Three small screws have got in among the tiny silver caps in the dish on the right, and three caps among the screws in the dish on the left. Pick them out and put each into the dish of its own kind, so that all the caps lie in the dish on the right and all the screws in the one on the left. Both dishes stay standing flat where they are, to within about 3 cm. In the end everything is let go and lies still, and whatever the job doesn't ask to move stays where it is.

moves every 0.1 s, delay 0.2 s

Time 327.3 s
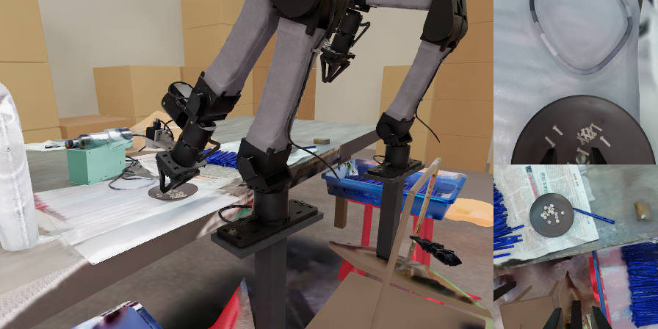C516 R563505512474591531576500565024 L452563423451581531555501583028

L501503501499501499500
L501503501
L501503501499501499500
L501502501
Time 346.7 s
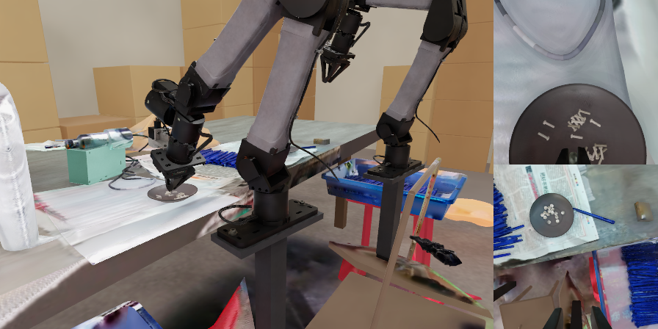C516 R563505512474591531576500565024 L453557424467587537573499568008

L506495493492498494500
L503497494496498499500
L496493499499498502500
L492491503501498504500
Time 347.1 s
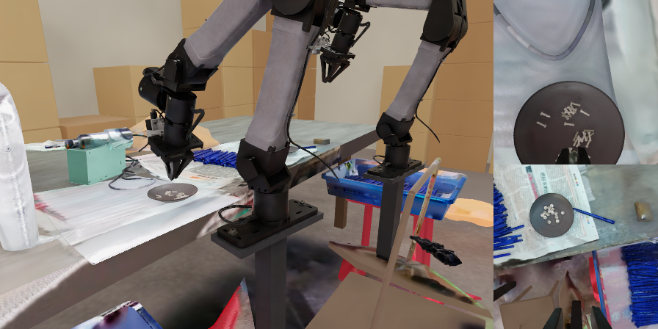C516 R563505512474591531576500565024 L456556422478593528573497568008

L490490504501498505500
L490490505502499505500
L491491504502499505500
L494494503501500503500
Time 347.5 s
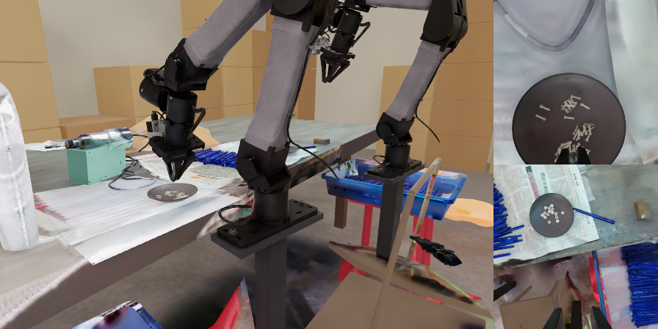C516 R563505512474591531576500565024 L456555422477593527572498569008

L495495502501500503500
L496495503502500503500
L497497502
L498498502
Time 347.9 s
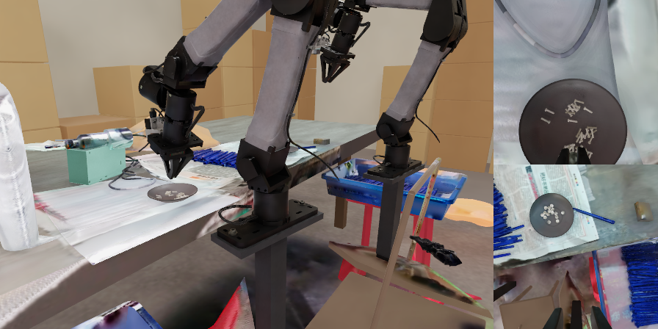C516 R563505512474591531576500565024 L455555422475593527572499569008

L498499502
hold
hold
hold
